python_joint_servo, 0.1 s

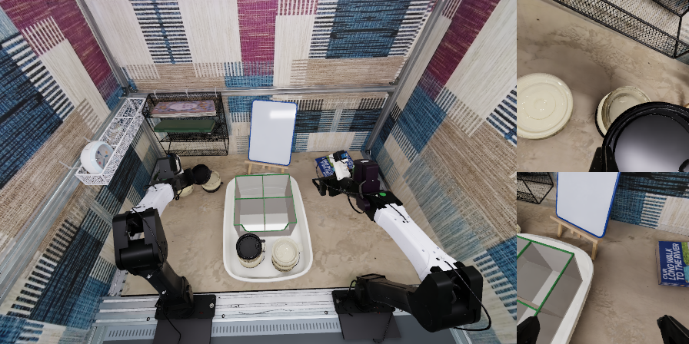R joints 8 68 55 -18 -15 -3, 368 -210 245, 77 38 -51, 38 -92 -10, 92. L joints 8 97 67 -13 11 -16, 468 341 150, 73 -8 -68, 20 -92 33, 1. Camera -138 43 891, 64 0 -77, -3 -100 -2
right.servo_j([0.142, 1.185, 0.959, -0.321, -0.269, -0.047])
right.gripper.move(0.092)
left.servo_j([0.145, 1.688, 1.168, -0.226, 0.185, -0.286])
left.gripper.move(0.001)

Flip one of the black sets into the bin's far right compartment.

right.servo_j([0.196, 1.246, 1.106, -0.475, -0.309, -0.049])
left.servo_j([0.060, 1.565, 1.034, -0.001, 0.216, -0.405])
left.gripper.move(0.000)
